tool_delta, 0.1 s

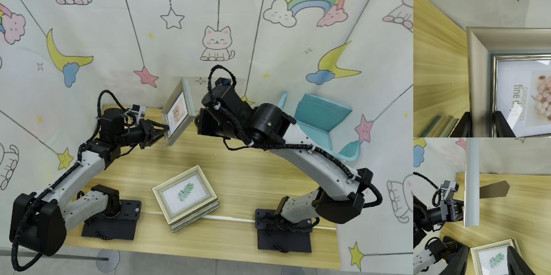R -3 603 362, -46 72 52, 88 44 16, 43. L -143 766 423, 84 37 40, 37 -93 8, 27. Camera 955, 0 89 46, 100 -1 0

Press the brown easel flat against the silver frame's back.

R507544504504504501476 L499500501499500502473
